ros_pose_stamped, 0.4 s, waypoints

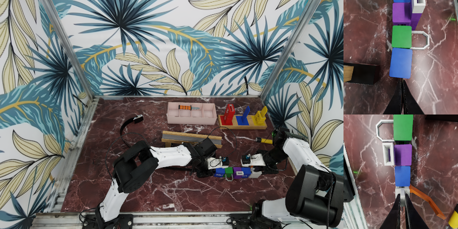R 204 -346 77, -1 21 -98, 100 -2 -1, 8. L 209 -141 35, -1 -53 -85, -100 2 0, 4. Camera -116 55 865, 63 -1 -77, -1 -100 1
right_pose: {position: {x: 0.2041, y: -0.3465, z: 0.0769}, orientation: {x: -0.711, y: -0.695, z: -0.071, w: 0.077}}
right_gripper: {position: 0.0078}
left_pose: {position: {x: 0.2093, y: -0.1410, z: 0.0351}, orientation: {x: 0.675, y: -0.686, z: 0.192, w: 0.195}}
left_gripper: {position: 0.0035}

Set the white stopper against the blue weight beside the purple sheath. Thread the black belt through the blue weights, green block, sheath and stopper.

right_pose: {position: {x: 0.2045, y: -0.3458, z: 0.0768}, orientation: {x: -0.708, y: -0.699, z: -0.070, w: 0.076}}
right_gripper: {position: 0.0000}
left_pose: {position: {x: 0.2097, y: -0.1415, z: 0.0363}, orientation: {x: 0.672, y: -0.689, z: 0.187, w: 0.197}}
left_gripper: {position: 0.0299}
